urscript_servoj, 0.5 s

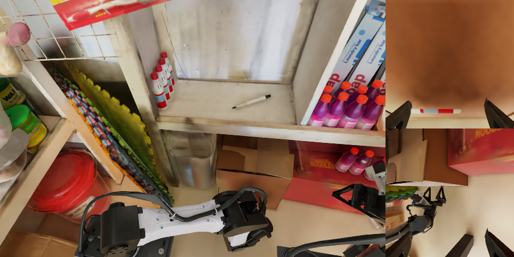R joints -50 127 44 -17 -40 -45, 236 -340 379, 42 51 -75, -1 -82 -57, 89. L joints -64 206 107 62 -58 -33, 307 -74 137, 95 -1 -31, -1 -100 0, 91. Camera -85 1 1038, 63 19 -75, 18 -98 -10
servoj([-0.8732, 2.2195, 0.7726, -0.2946, -0.6953, -0.7820]) # right
rq_move(7) # right
servoj([-1.1233, 3.6003, 1.8621, 1.0906, -1.0166, -0.5702]) # left
rq_move(2) # left

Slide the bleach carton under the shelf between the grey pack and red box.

rq_move(5) # right
servoj([-0.9799, 3.5886, 1.9552, 1.0676, -0.9235, -0.4983]) # left
rq_move(1) # left
